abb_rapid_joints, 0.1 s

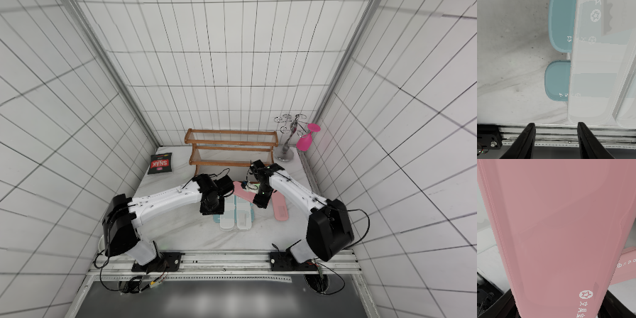R joints 27 91 70 -69 0 -37, 247 -182 116, 1 -1 -100, 90 -44 1, 72. L joints -54 100 80 -71 0 -56, 184 52 119, -2 1 -100, 4 -100 -1, 44. Camera -55 -59 791, 65 0 -76, 0 -100 0
T_ROB_R: MoveAbsJ [27.1,91.0,70.3,-68.9,-0.1,-37.3], vmax, fine, tool0;
T_ROB_R: g_MoveTo 72.2;
T_ROB_L: MoveAbsJ [-54.0,99.9,79.9,-71.0,0.5,-56.1], vmax, fine, tool0;
T_ROB_L: g_MoveTo 43.6;

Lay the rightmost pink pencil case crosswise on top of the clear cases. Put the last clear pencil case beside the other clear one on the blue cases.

T_ROB_R: MoveAbsJ [32.8,100.3,80.5,-69.7,-0.3,-51.1], vmax, fine, tool0;
T_ROB_R: g_MoveTo 31.3;
T_ROB_L: MoveAbsJ [-46.9,85.3,64.8,-72.5,-1.3,-49.6], vmax, fine, tool0;
T_ROB_L: g_MoveTo 43.3;
